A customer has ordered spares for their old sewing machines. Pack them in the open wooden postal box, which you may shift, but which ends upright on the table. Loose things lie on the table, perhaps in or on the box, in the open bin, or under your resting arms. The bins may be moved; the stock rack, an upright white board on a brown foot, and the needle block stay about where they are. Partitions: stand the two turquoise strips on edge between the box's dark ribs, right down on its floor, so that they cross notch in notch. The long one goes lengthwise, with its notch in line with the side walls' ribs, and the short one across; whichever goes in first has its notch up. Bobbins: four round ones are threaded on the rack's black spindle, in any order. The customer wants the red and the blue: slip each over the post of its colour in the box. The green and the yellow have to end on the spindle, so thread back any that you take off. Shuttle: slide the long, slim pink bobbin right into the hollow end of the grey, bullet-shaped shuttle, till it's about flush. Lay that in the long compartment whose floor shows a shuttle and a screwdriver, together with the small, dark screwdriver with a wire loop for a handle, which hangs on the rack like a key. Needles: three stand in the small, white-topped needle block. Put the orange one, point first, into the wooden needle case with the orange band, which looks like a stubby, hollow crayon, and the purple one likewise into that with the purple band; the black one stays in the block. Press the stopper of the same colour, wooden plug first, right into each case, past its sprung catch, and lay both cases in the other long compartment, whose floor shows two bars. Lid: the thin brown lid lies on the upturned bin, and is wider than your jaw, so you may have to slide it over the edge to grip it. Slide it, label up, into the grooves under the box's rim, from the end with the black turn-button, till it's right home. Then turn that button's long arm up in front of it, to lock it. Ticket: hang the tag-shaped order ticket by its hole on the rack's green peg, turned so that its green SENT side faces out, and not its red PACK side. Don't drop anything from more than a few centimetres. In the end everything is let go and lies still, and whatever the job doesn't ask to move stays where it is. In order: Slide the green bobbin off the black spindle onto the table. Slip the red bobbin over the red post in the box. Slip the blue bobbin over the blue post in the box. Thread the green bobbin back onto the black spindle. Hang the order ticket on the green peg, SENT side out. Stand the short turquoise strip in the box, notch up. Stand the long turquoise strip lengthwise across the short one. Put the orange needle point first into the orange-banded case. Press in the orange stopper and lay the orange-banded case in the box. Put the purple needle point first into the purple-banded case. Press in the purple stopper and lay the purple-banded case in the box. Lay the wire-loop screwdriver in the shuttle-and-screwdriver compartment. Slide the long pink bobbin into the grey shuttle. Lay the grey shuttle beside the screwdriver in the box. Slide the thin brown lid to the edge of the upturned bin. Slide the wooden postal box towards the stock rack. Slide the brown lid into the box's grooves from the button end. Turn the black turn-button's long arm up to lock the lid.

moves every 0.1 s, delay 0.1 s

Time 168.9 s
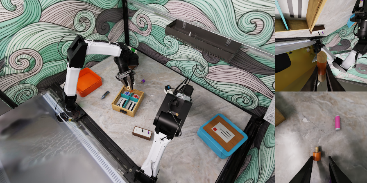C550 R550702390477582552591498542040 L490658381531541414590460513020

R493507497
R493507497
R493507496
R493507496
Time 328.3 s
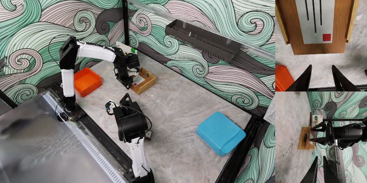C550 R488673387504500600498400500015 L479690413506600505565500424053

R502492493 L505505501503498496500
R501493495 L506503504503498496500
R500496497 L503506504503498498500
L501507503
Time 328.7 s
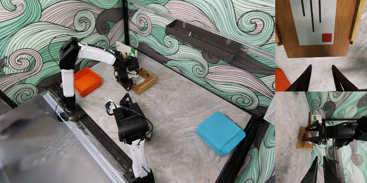C550 R488671386504498600499400499015 L480692413509599506565499424053

L502507504
L501509505
L501511505
L500513505
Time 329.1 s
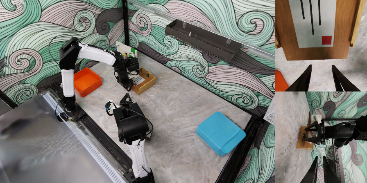C550 R488671385504499600499400499015 L481693414511599507565498424053

L499511504
L499508503
L498505502
L498505502
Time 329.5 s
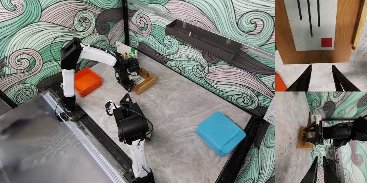C550 R488671385504499600499400499015 L482695414511599507565499424053

L497505502
L497505502
L497504502
L498503501
hold
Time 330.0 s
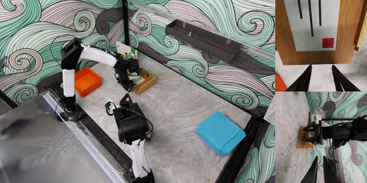C550 R488671385504499600499400499015 L481696414510599508566500425053

hold
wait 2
L504500502
L507500505
L511499509499499500500
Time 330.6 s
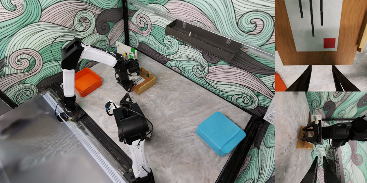C550 R488671385504499600499400499015 L481697414508599508566501425053

L516495513
L514491512
L511492510
L509493508
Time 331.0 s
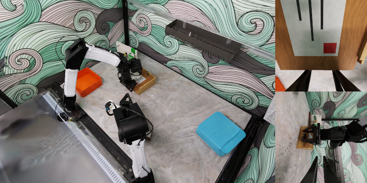C550 R488671385504499600499400499015 L484697417508599508567501426053

L509494509
L509494508
L508493508
L509493508
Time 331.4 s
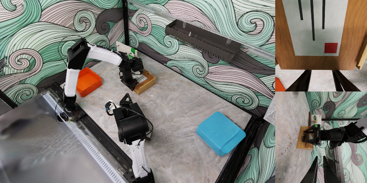C550 R488671385504499600499400499015 L486697419508599508568501427053

L510493509
L508494507
L505494505
L504494503
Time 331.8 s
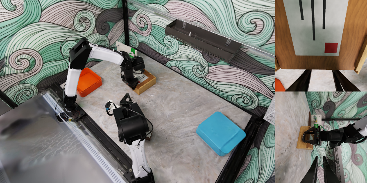C550 R488671385504499600499400499015 L488697421508599508568501427053

L504493503
L504493503
L504494503
L504495502
L504496502
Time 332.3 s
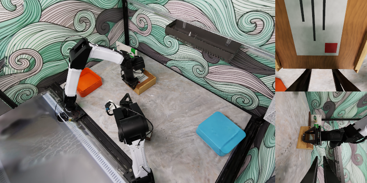C550 R488671385504499600499400499015 L488696421507599508567501426053

L503497501
L503498501
L503499501
L503499501
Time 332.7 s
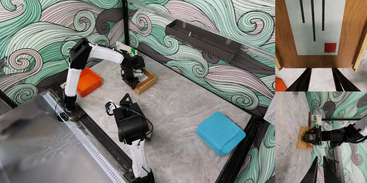C550 R488671385504499600499400499015 L488696421508599507567500426053

L503499501
L503499501
L503499501
L502499501
L502499501
L502499501
L502499501
L502499501
L503499498502499497500
L504498496504500496500
L505498495506500493500
L505496495507499491500
L504493495508499490500
L504490495509499490500
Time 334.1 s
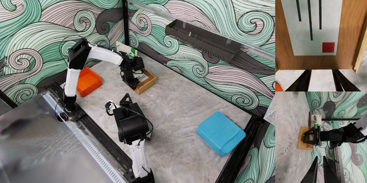C550 R488671385504499600499400499015 L489697421512599510567499425053

L502490495508499491500
L501491494507499493500
L501491494505499495500
L500492494503499496500
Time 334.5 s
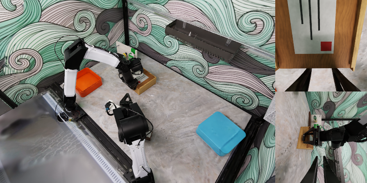C550 R488671385504499600499400499015 L490697421519597517567500426053

L499492494502499497500
L499492494501500497500
L499492494501500497500
L499493494
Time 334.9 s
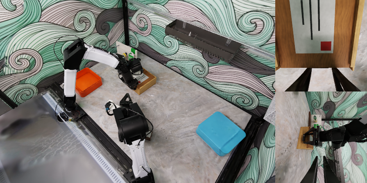C550 R488671385504499600499400499015 L491696420521596519567500426053

L498496495
L495502498
L492507499499499504500
L492507499499499504500
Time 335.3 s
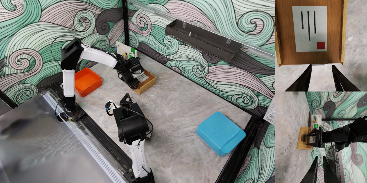C550 R488671385504499600499400499015 L492694419525595520567498426053

L493506499499499504500
L494505500499500503500
L495505500
L497504500
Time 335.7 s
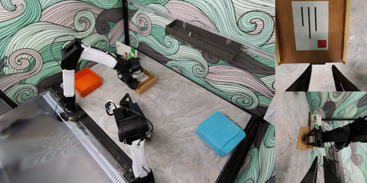C550 R488671385504499600499400499015 L491694419523595520567499426053

L498503499
L499503499
L500502500
L500502500
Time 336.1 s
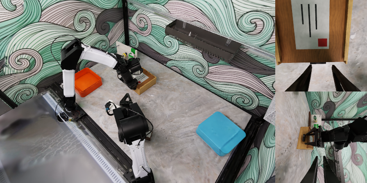C550 R488671385504499600499400499015 L490695418522596519567499426053

hold
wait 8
L501502500
L501505500500499500500
L501508500
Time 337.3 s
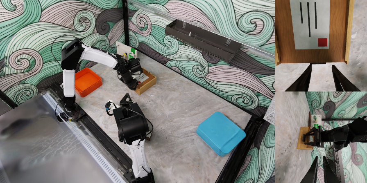C550 R488671385504499600499400499015 L490695418522596519567500426053

L502510501
L503511502
L505510503
L505509502
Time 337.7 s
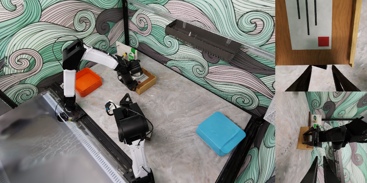C550 R488671385504499600499400499015 L490698418520596519567500426053

L505509502501498498500
L506509501
L505505502500498498500
L505502502500498498500
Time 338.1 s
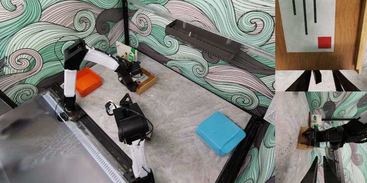C550 R488671385504499600499400499015 L490701419519596519567501426053

L504500502500498497500
L505498501500498497500
L506498500500498497500
L507498498500498498500
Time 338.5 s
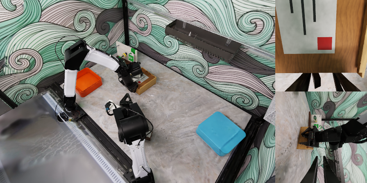C550 R488671385504499600499400499015 L490702419519596519567501426053

L508498497
L508498497
L508497498
L508495498501499497500
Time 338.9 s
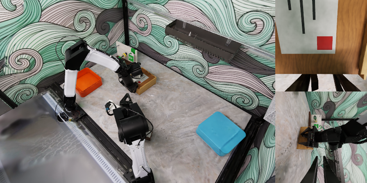C550 R488671385504499600499400499015 L490702418519596519568501426053

L508495499500499497500
L508495499500499497500
L508495499500499497500
L508495499
